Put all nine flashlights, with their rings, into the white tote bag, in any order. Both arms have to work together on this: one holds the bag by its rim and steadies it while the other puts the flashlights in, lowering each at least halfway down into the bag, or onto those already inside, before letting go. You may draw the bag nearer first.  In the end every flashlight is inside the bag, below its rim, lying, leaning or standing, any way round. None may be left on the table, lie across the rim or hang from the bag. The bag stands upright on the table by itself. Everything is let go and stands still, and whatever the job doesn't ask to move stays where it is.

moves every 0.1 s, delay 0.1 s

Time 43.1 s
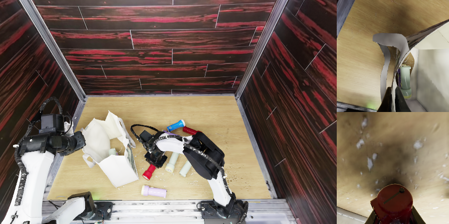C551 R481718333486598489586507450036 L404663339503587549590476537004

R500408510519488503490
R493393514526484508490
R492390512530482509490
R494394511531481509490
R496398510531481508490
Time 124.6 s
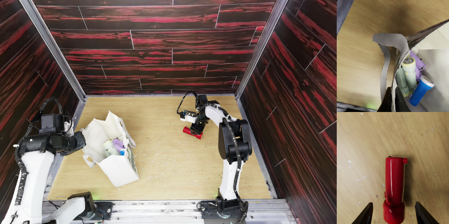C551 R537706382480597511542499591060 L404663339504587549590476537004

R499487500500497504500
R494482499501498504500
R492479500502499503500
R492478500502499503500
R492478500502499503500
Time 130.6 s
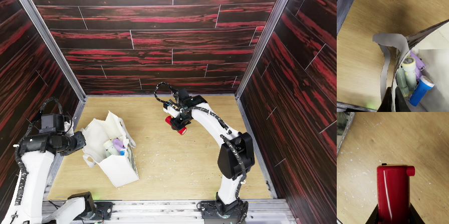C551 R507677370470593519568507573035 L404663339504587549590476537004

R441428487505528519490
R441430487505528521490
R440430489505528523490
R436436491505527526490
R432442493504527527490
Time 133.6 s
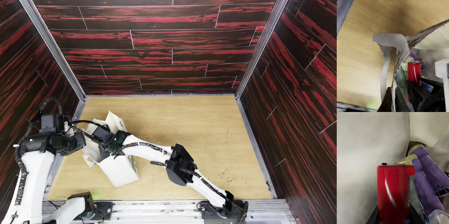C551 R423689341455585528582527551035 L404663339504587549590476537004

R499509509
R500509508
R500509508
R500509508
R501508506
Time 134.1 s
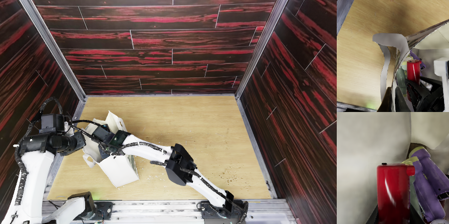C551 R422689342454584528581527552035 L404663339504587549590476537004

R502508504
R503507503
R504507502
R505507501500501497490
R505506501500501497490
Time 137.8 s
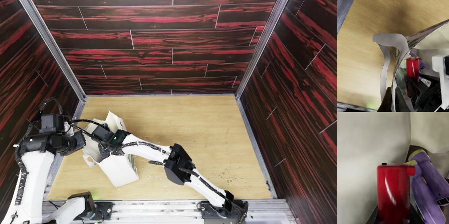C551 R422690344454584528581526553035 L404663339504587549590476536004

R502516498497499497490
R502516498497499497490
R502516498497499497490
R502516498497499497490
R502516498497499497490
R502516498497499497490
R502516498497499497490
R502516498497499497490
R501508499499500499490
R500500500500500500490
R500501500500500500514
R500501500500500500513
R502492499499504501512
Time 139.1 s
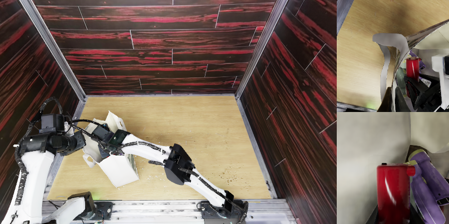C551 R423691344457586528582524552041 L404663339504587549590476536004

R494472498500507508500
R486441495503509516500
R485423495505512520500
R485404496507512523500
R485386498509513527500
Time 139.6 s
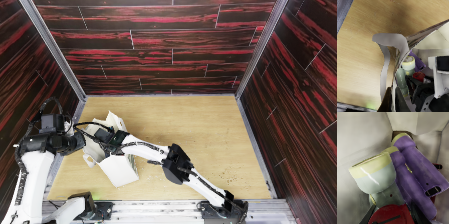C551 R429697343468591527589520540047 L404663339504587549590475536004

R482363502514511533500
R481348506518508538500
R493339503525502540500 L499500500500500500529
R503337497531495540500 L499500500500500500529
R520349487532493536500 L500500500500500500521
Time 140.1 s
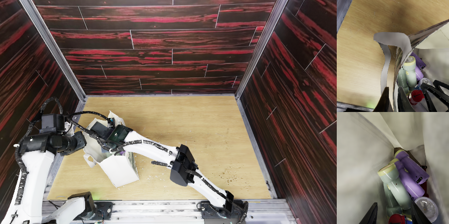C551 R432675344462584539591527531047 L404665338505588546590476536021

R528356484532493533500 L500493506505500500500
R541378477522498529500 L499486498503500500500
R549397472511501526500 L499481489500500500500
R545412470502502528500 L499469482
R539423469495502530500 L500460478
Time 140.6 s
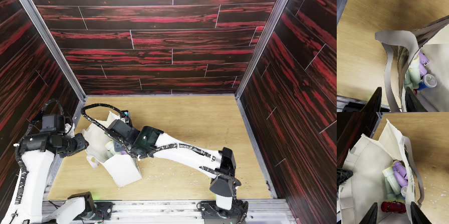C551 R451650337451570551587533538046 L405664336505590543590477536032

R530431472495501529500 L501459480502500499500
R522435474496499529500 L502461483504501499500
R511437482500497527500 L502469490505501499500
R505438486503496525500 L502475497505500499500
R496440489506495524500 L503484501505501499500
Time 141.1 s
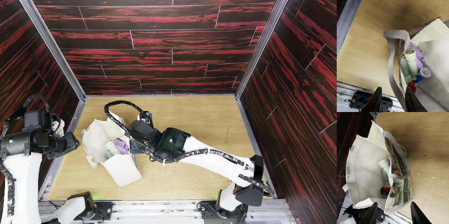C551 R467644331449571548586543528046 L403651330503589545590479537032

R492442490506495523500 L503488503504501498500
R491443490507495523500 L503491503504501498500
R490441491507495523500 L503491504504500498500
R489441491507495523500 L503491505505500498500
R489440491507495524500 L503491505505500498500
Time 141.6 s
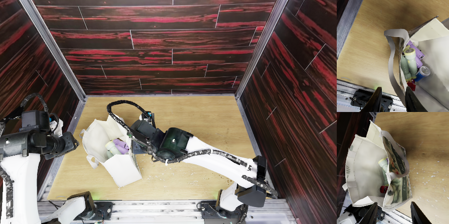C551 R468644330449572548586543527046 L403649329502589545590479537032

R490442493507496523500 L503492505504500498500
R489448496507497521500 L502493505504500498500
R488460498506497517500 L502496504503500498500
R486473500505498512500 L501498503
R488484502503499508500 L501499502
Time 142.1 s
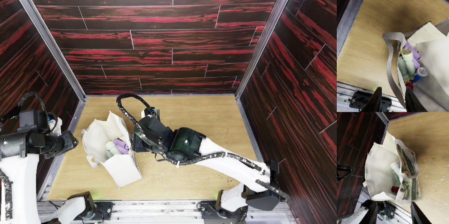C551 R468633328439562548579554531046 L403647330503588547590477536032

R491490503502500505500
R495494503502500503500
R497498502
R499502502
R500504501
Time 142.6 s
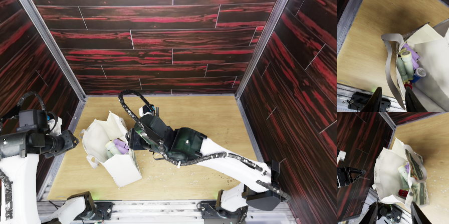C551 R465628328433556549574559533046 L404647330504587548590476536032

R500505501
R500505501
R500504501
R500504501
R500504501
R501503500
R501502500
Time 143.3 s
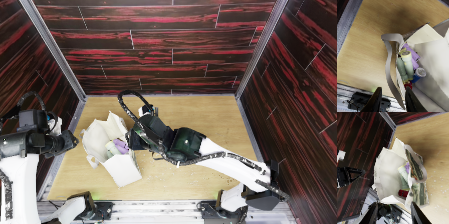C551 R465628328433556549574559533046 L404647330504587548590476536032

R502502500
R501502500
R501502500
R502502500
R501502500
R501502500
R501502500
R501502500
R501502500
R501502500
hold
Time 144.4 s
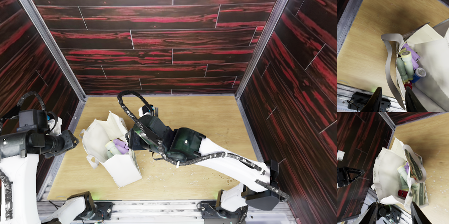C551 R465629329434556549574558533046 L404647330504587548590476536032

done
